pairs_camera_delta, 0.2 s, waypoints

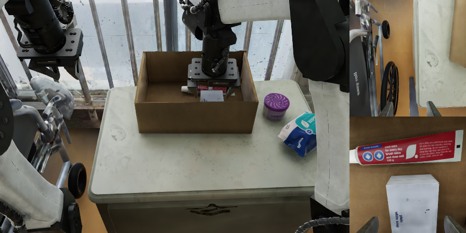R 92 -58 746, 4 59 81, 100 3 -7, 72. L -215 -85 594, 2 50 87, 100 -1 -2, 37. Camera 550, -2 -71 -71

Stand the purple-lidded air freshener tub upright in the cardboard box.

R: position x=+17 y=-33 z=-44 rotation rx=-0.9 ry=+8.7 rz=+10.3 grip=+1 | L: position x=+0 y=-2 z=+1 rotation rx=+0.2 ry=+0.0 rz=+0.2 grip=+1
